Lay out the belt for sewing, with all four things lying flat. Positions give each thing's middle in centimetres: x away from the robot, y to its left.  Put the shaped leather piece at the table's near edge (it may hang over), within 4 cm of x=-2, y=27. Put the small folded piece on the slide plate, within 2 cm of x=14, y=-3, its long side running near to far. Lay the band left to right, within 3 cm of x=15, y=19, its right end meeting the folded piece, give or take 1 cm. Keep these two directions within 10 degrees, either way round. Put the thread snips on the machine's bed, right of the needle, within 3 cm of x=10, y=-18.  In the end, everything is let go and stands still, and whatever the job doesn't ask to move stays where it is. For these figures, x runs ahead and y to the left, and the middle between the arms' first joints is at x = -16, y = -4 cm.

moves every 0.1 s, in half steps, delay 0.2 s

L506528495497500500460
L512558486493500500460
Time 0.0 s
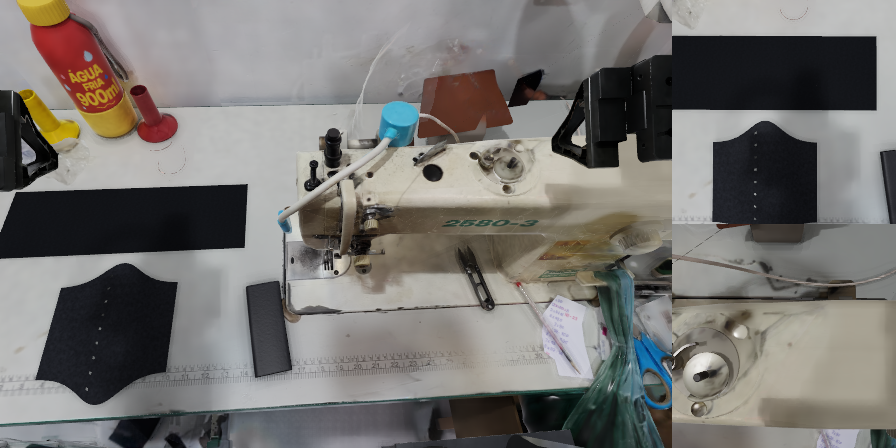C561 R559565303497588548600501506092 L431564295497589545600502504092

L517578480491500499464
L515552482497500500481
L515548482499500502491
L518556481499500502500
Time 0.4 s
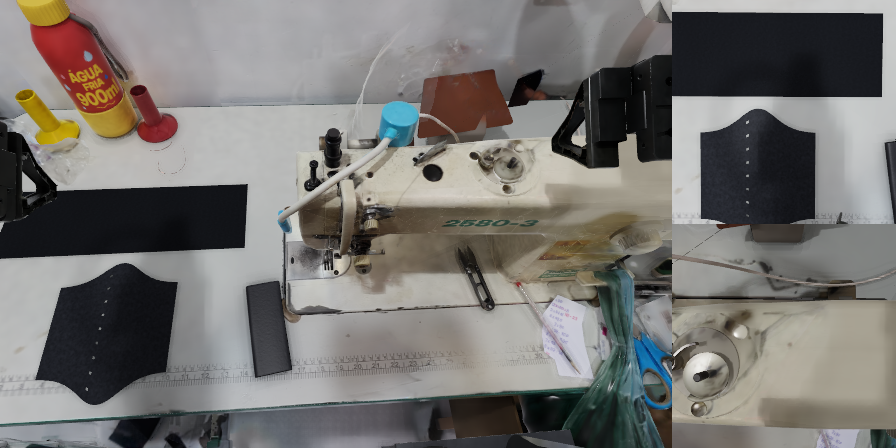C561 R559565303497588548600501506092 L432575294498592539600500504039

L521572478494500501500
L515554482
L514552483496498502500
L516558484496500502500
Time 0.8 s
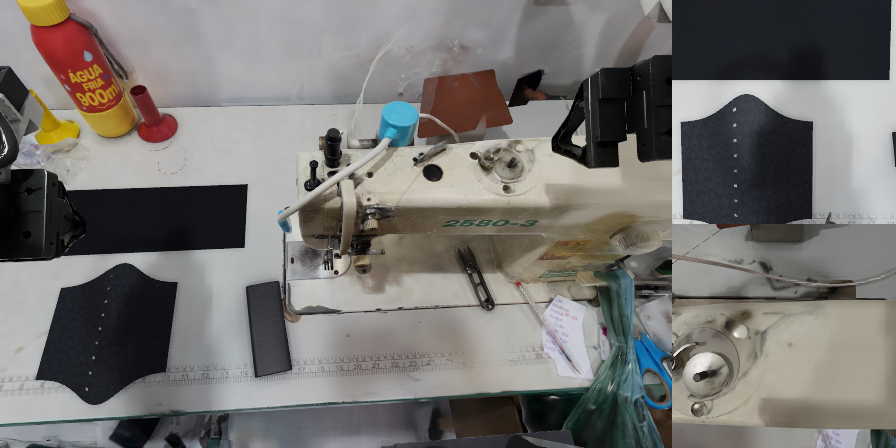C561 R559565303497588548600501506092 L435586291498593536600500504034

L518572478494500501500
L513554482
L514554483497498500500
L515558486497500500500
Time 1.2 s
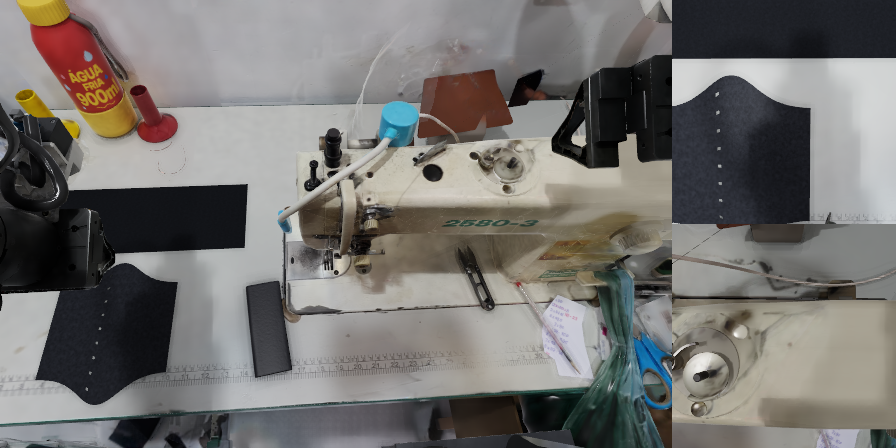C561 R559565303497588548600501506092 L438597288498595532600501504034

L519574479493500500500
L514556483
L513554485496498502500
L514560488499498502500
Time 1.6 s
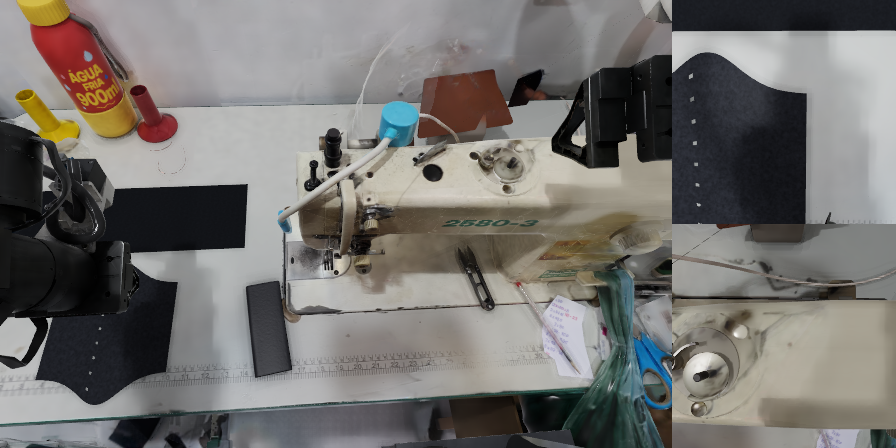C561 R559565303497588548600501506092 L440609285499596528600500503034

L515572482494498501500
L514572480
L510566485496498502500
L508560486494500501500
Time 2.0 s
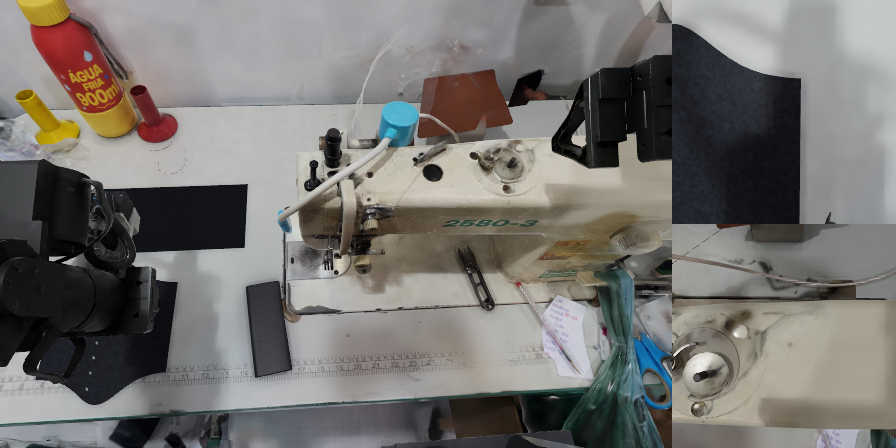C561 R559565303497588548600501506092 L442620283499597525600501504034

L505544489
L505538493
L504532498
L503532495
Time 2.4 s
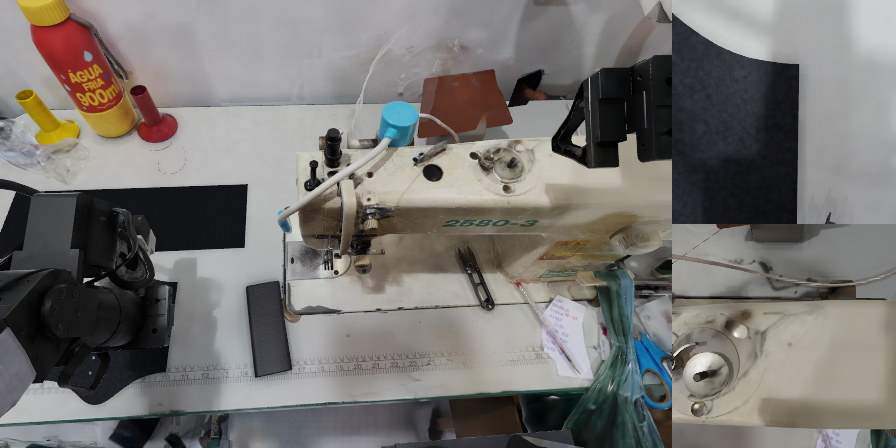C561 R559565303497588548600501506092 L443629282498597523600501504034

L502526494
L503522495
L502522497
L502522497
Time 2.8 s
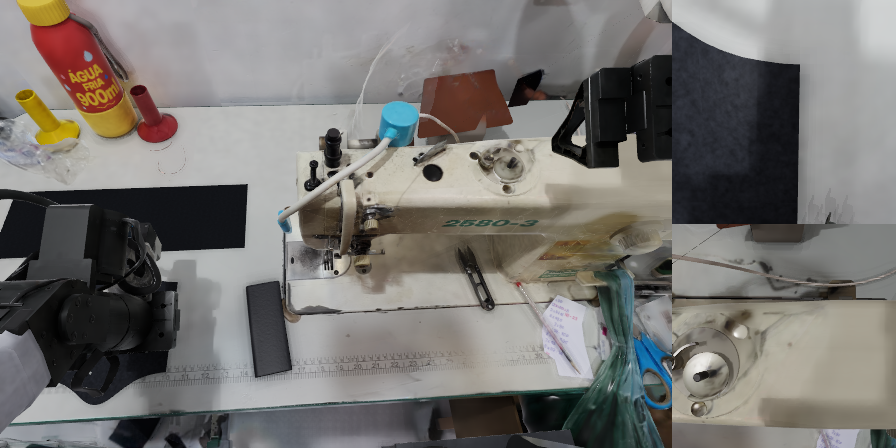C561 R559565303497588548600501506092 L443633281498597523600501504034

L502522497
L502516497
L502510497
L502506497
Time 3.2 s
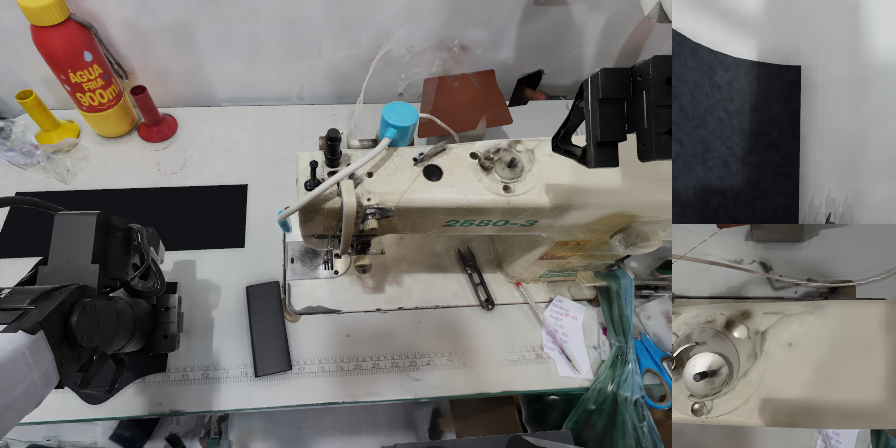C561 R559565303497588548600501506092 L443636282498597523600501504034

L502506497
L502506497
L501504498
L501504498
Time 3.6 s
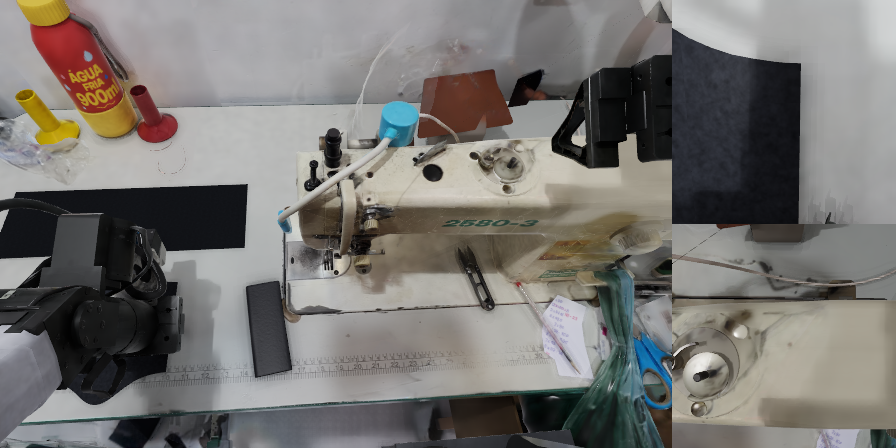C561 R559565303497588548600501506092 L444636281498597523600501504034

hold
hold
hold
hold
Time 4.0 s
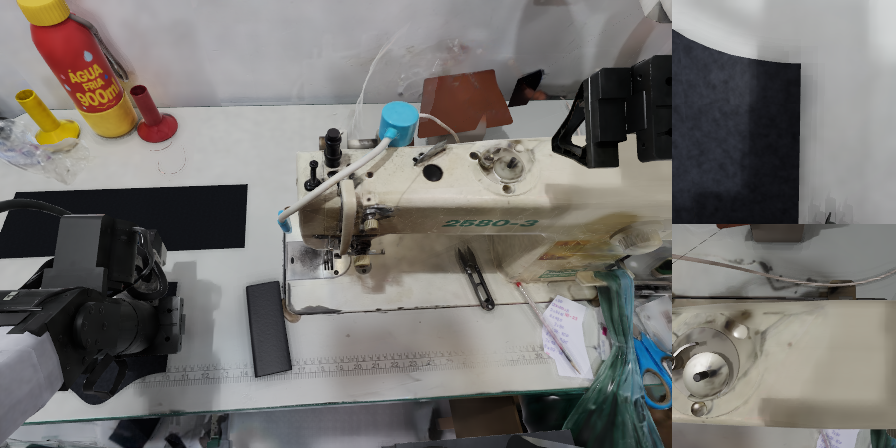C561 R559565303497588548600501506092 L444637281498597523600501504034

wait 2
L501500498500500500466
L501500498500500500466
L502500497500500497489
L501500496498498499492
L500500497498498499492
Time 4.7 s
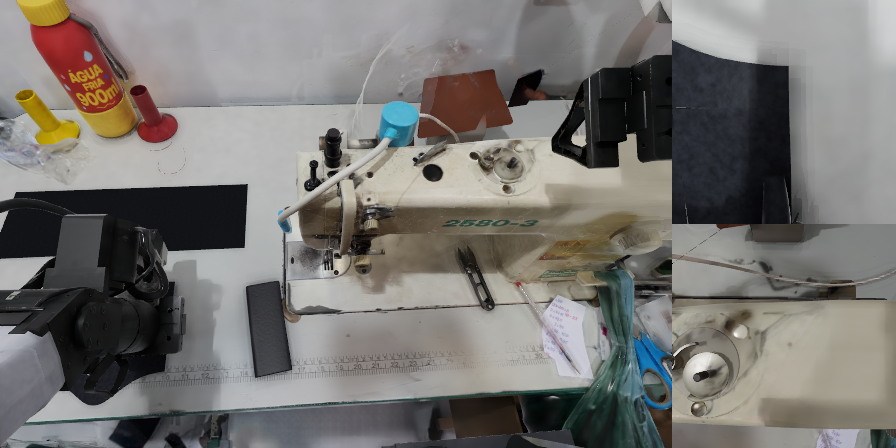C561 R559565303497588548600501506092 L444637282498597524600502503009

L498500496498498499492
L492490487
L488482479
L481480467
L476484468
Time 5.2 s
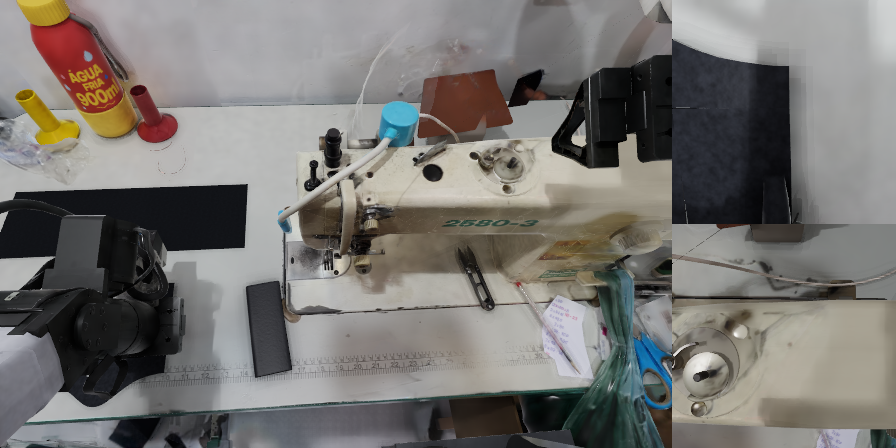C561 R559565303497588548600501506092 L443636280498597522600501504009

L476484475509506501492
L481486482509508501492
L490488493506508502492
L491492496506508502492
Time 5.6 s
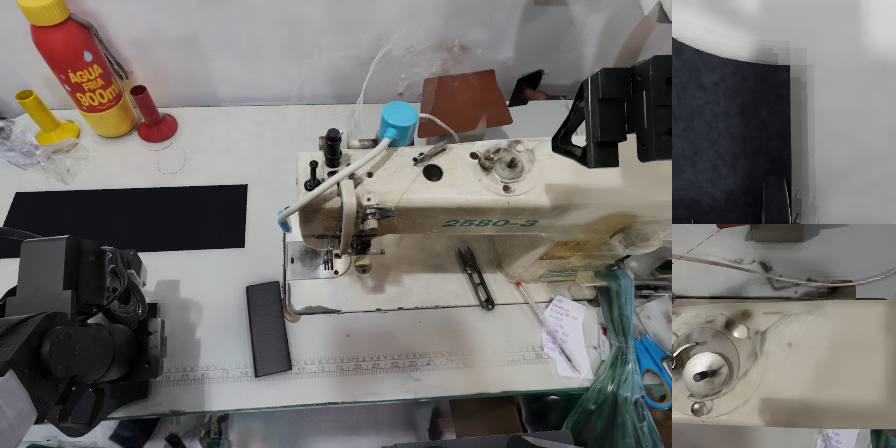C561 R559565303497588548600501506092 L440635273497598520600501507009

L491494496504506501492
L490496493504506501492
L492496494506506499492
L492498494507506500492
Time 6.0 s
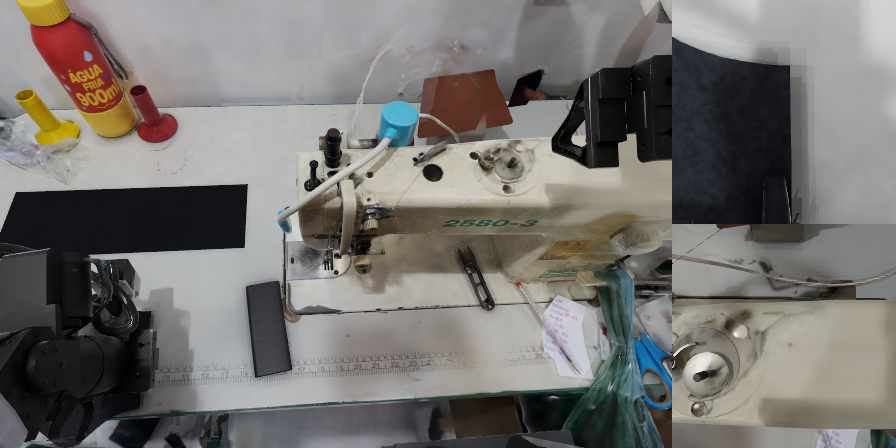C561 R559565303497588548600501506092 L438636270497598520600501506009

L491496496507506500492
L492496497504506501492
L494496501503506502492
L496496502503504502492
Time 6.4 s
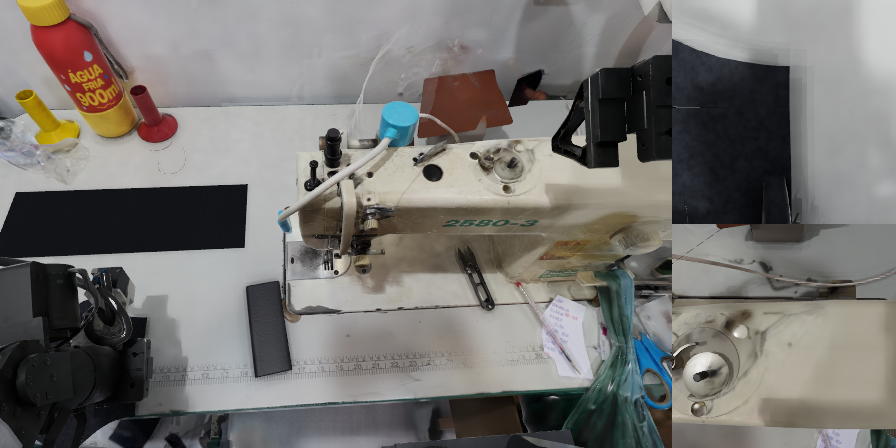C561 R559565303497588548600501506092 L437636268498598522600501506009

L496494502
L496494502
L498494503
L498494503
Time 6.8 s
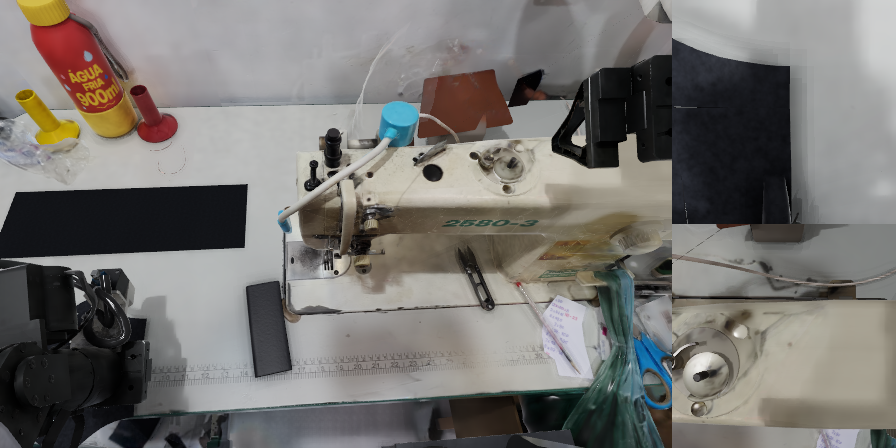C561 R559565303497588548600501506092 L437636268498598522600501505009

L498496503
L498496503
L499498504
L499498504
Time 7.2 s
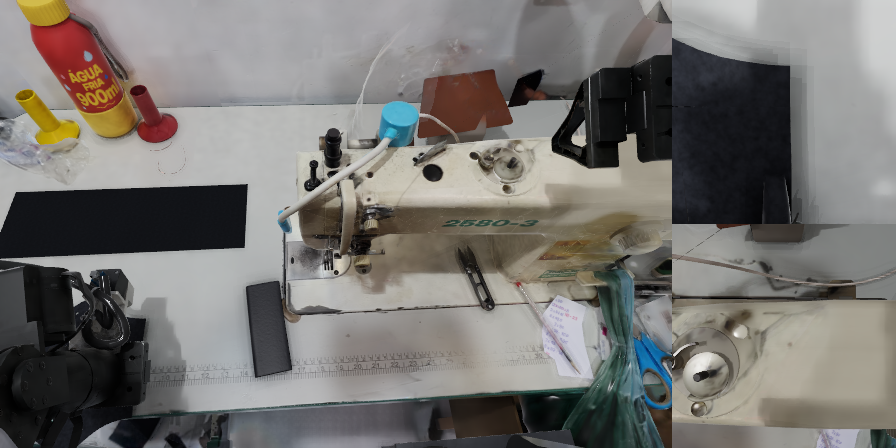C561 R559565303497588548600501506092 L437636268498597522600501504009

L499498504
L499498504
L499498504
L499498504
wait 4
L499496502500500500540
L499496502500500500540
L502468504502500501540
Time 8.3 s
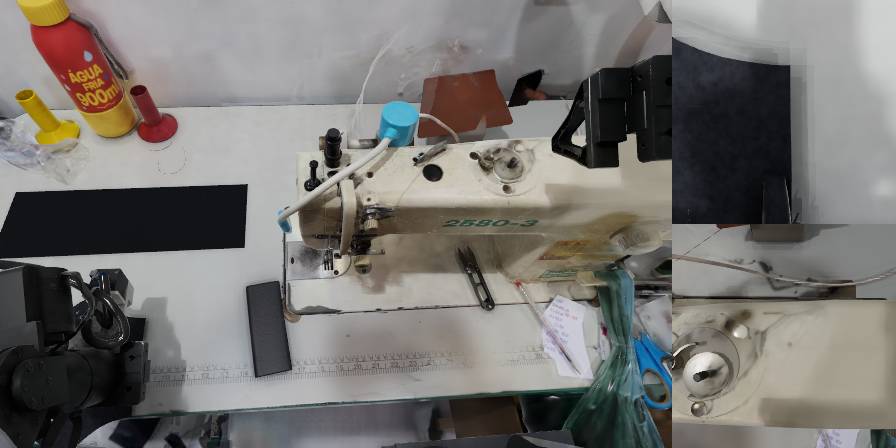C561 R559565303497588548600501506092 L436636268498597523600501504016

L505442503503500500527
L528428520516498502518
L552430537529496504505
L571450535533488501500
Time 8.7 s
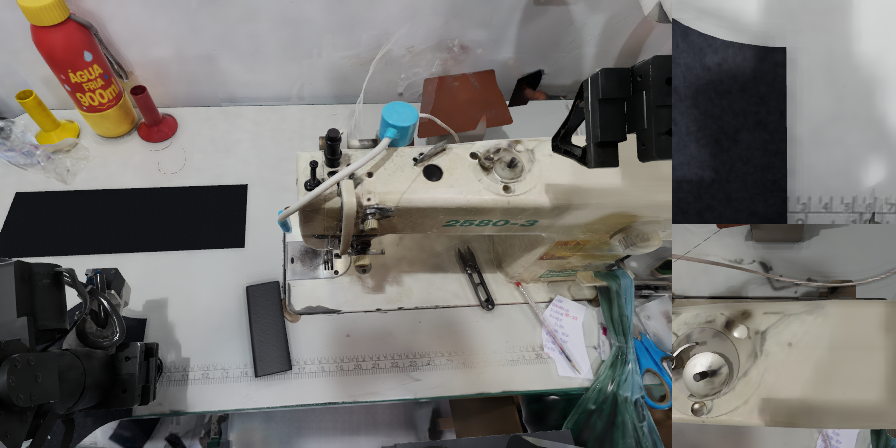C561 R559565303497588548600501506092 L437632267498598522600501503071

L570464530533478501500
L564474528533472501500
L557482523533468501500
L551494514535464503500
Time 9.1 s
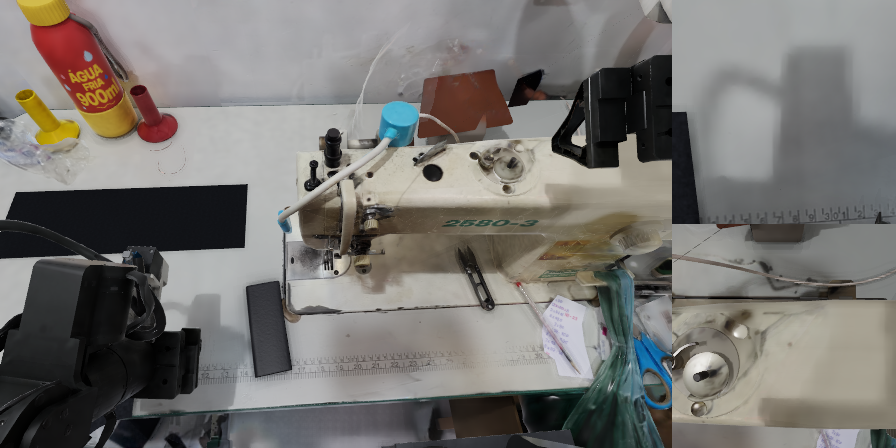C561 R559565303497588548600501506092 L452624274501592539600501495074

L546504508535464505500
L538516498537462507500
L536520494541462507500
L531522487543464506500
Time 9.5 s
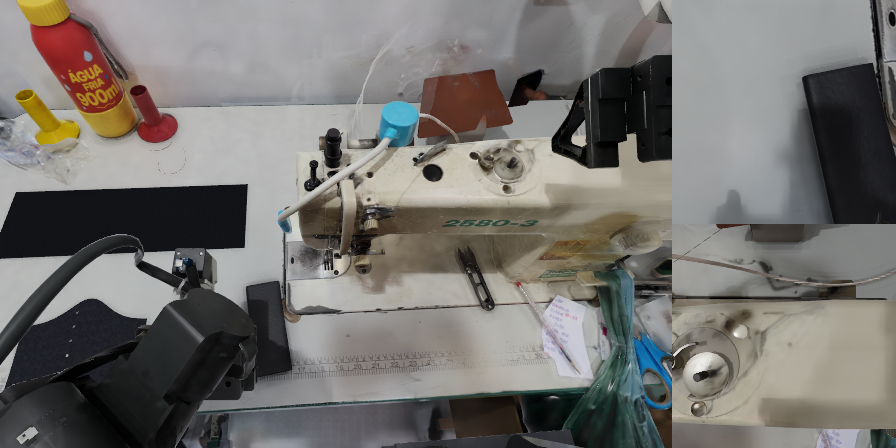C561 R559565303497588548600501506092 L467622276500584555600501499074

L526520487547464503500
L507508497538470498500
L506508502538474495500
L512508501536480494500
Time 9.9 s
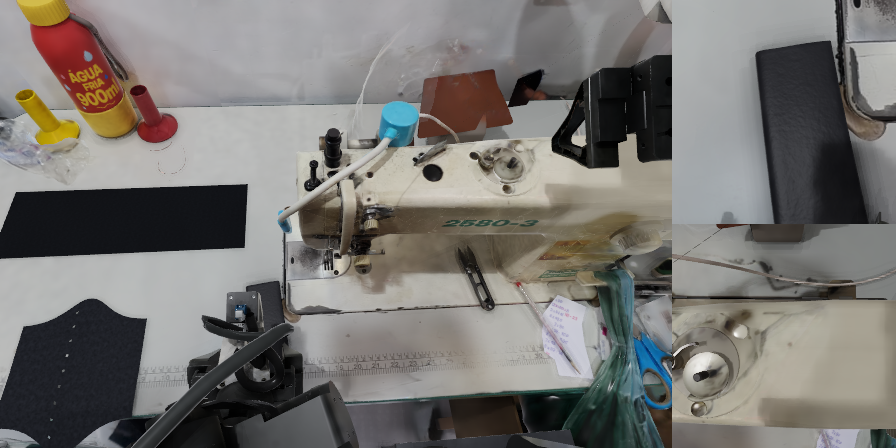C561 R559565303497588548600501506092 L476628271489575566599508507074

L511518495532484500500
L510506500528486495500
L508502506523490492500
L510502510520492489500
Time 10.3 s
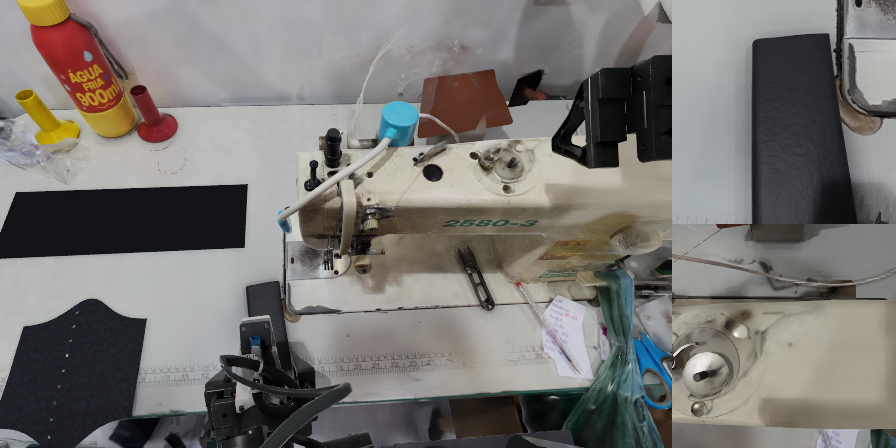C561 R559565303497588548600501506092 L478632269483566573598510514074

L504504508516496494500
L499506504514498500500
L495508504513498502500
L492510504512498504500
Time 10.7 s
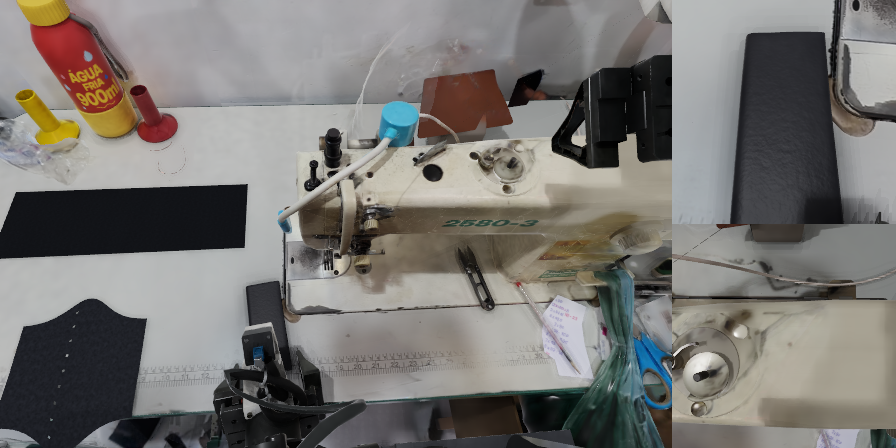C561 R559565303497588548600501506092 L481634269483562576598504518074

L490510503512500504500
L489504502509500504500
L487504501508500503500
L486504500
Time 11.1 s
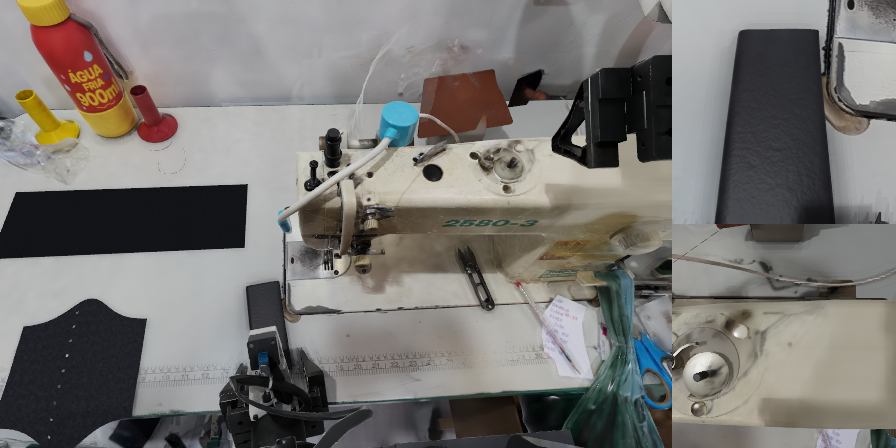C561 R559565303497588548600501506092 L481636270483559579598504519074

L487504498
L485504497
L485504497
L487504498
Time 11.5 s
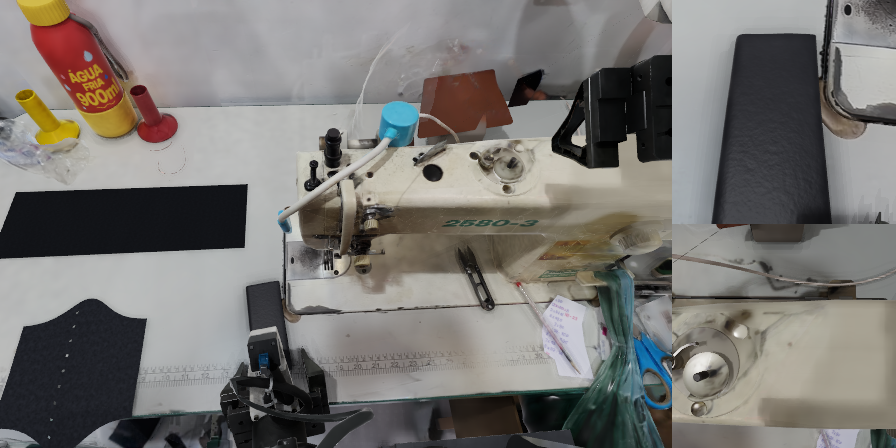C561 R559565303497588548600501506092 L482636270483558580598503519074

L490504498
L494504498
L497504498
L497504498
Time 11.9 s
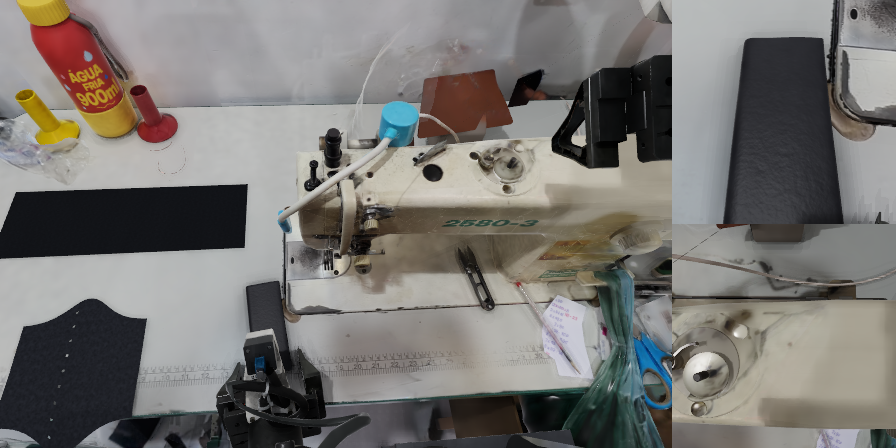C561 R559565303497588548600501506092 L480636270483556581598503519074

L497504498
L497504498
L500504497
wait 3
L498502499497500500460
L500502500497500500460
L504500501498500499460
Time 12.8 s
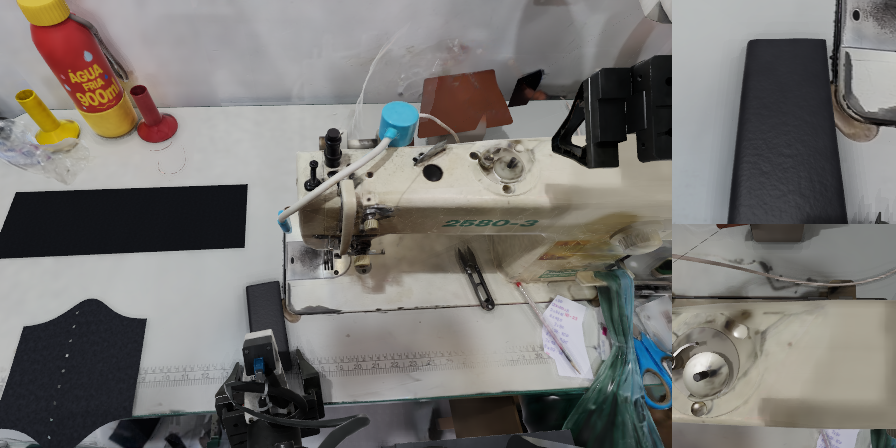C561 R559565303497588548600501506092 L480636270482556581598504519063

L506502499497500498460
L506502499497500498460
L506500499497500498460
L507490507
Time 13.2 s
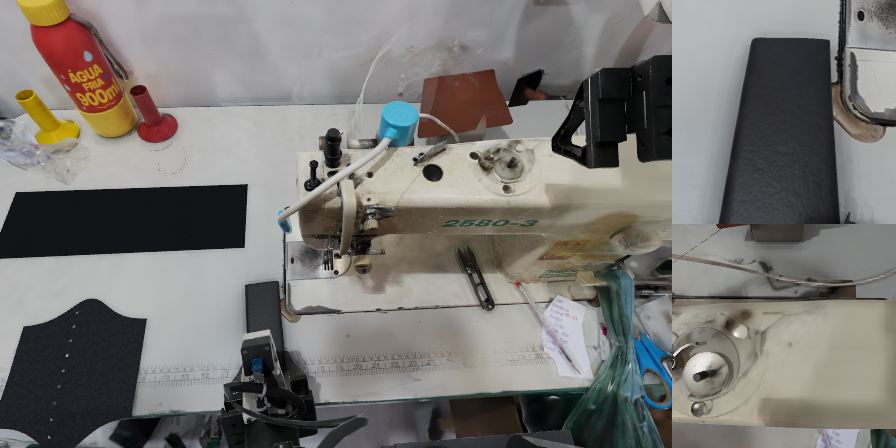C561 R559565303497588548600501506092 L479636270482555581598505519049

L511478512497502498490
L520476534498508499490
L529472552502512501490
L529474570504518508490
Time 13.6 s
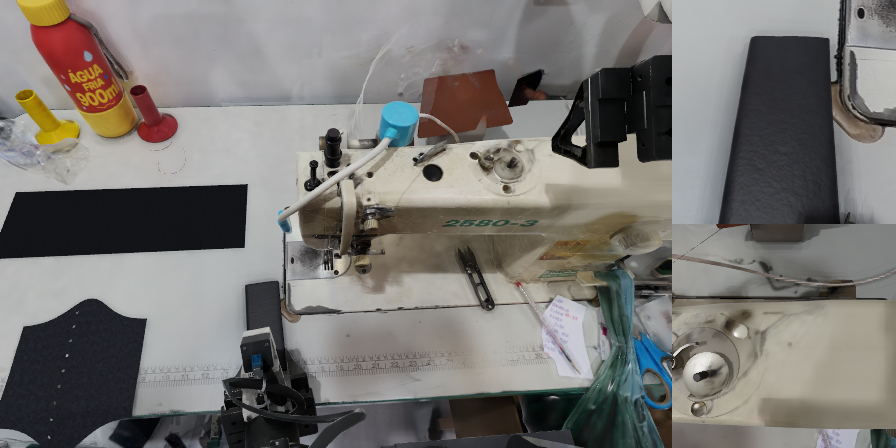C561 R559565303497588548600501506092 L480636271483558580598503519049

L520478573506520519490
L502482553507518525490
L495486545508516527490
L495490545508512523490
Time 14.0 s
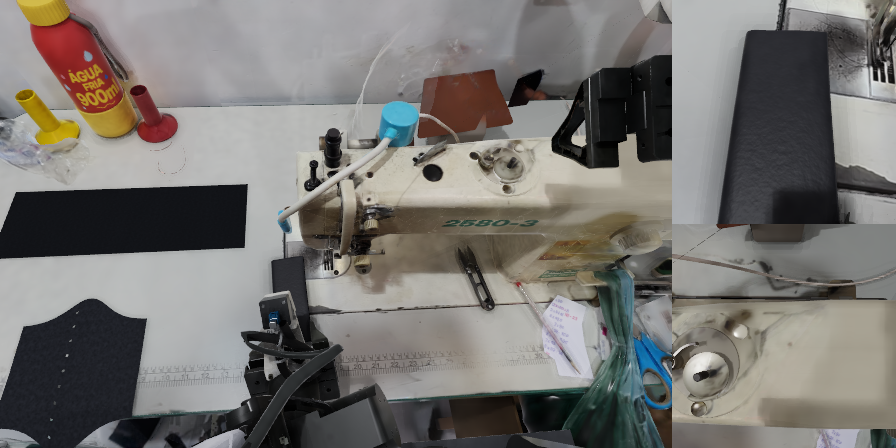C561 R559565303497588548600501506092 L488635281493561579599493514049

L494490547509508521490
L491492540508506523490
L489490529508504520490
L489492526507502517490
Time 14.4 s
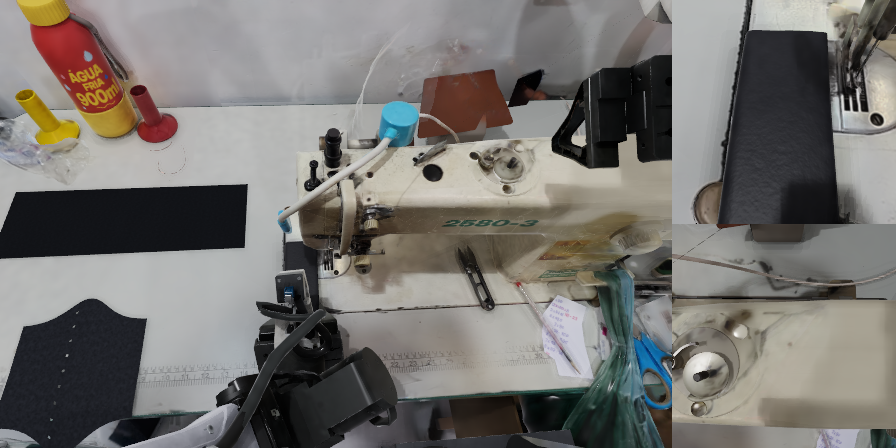C561 R559565303497588548600501506092 L490635287497561579600496507049

L490492527508498513490
L488494528509498511490
L489496526507496510490
L488500524506496512490
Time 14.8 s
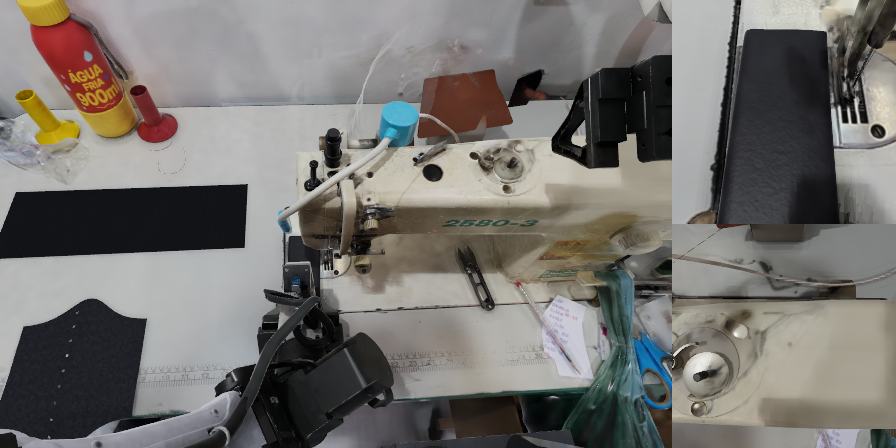C561 R559565303497588548600501506092 L491636290497561579600500504049

L487502522506496512490
L487502518505496511490
L485500511503496510490
L485500507501496508490
